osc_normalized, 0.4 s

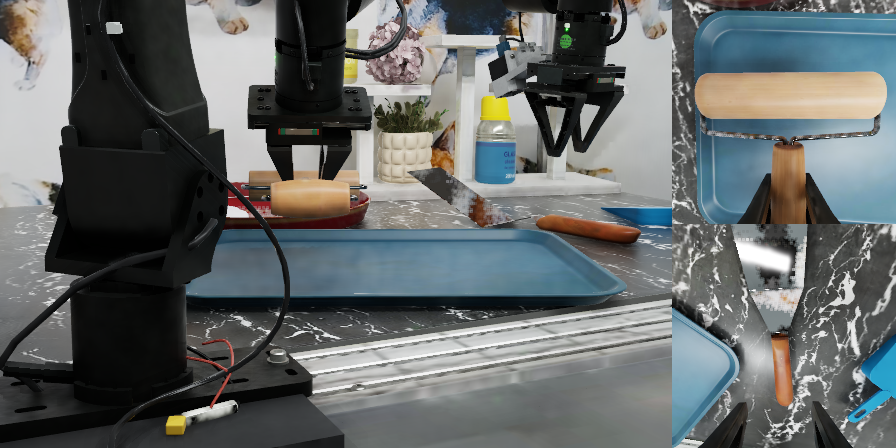R 291 -244 105, 8 2 -100, 29 -96 1, 51. L 228 102 79, 34 -11 -94, -34 -94 -2, 23. Camera -454 385 187, 89 -41 -18, -42 -91 0

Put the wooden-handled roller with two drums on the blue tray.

[0.003, 0.002, -0.040, 0.000, 0.000, 0.000, -0.11, 0.028, -0.018, -0.092, -0.002, -0.009, -0.002, 1.00]
